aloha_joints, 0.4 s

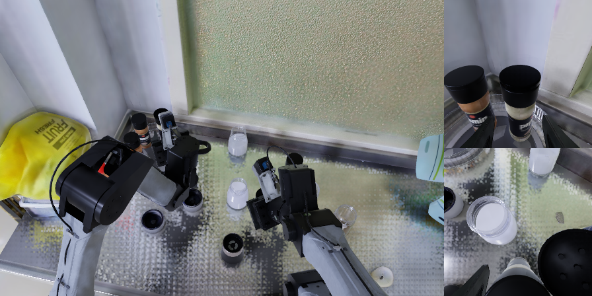R joints 4 49 18 -19 -11 -12, 240 -181 71, 62 23 -75, 35 -94 0, 69. L joints -37 125 55 56 -52 -11, 465 49 85, 95 28 -16, 28 -96 -1, 53. Camera -139 -46 805, 60 -6 -80, -10 -100 0
[-0.639, 2.188, 0.953, 0.974, -0.908, -0.200, 0.57, 0.070, 0.850, 0.317, -0.331, -0.193, -0.216, 0.75]

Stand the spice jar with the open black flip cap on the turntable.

[-0.639, 2.188, 0.946, 0.974, -0.908, -0.200, 0.58, 0.082, 0.845, 0.274, -0.323, -0.173, -0.201, 0.76]
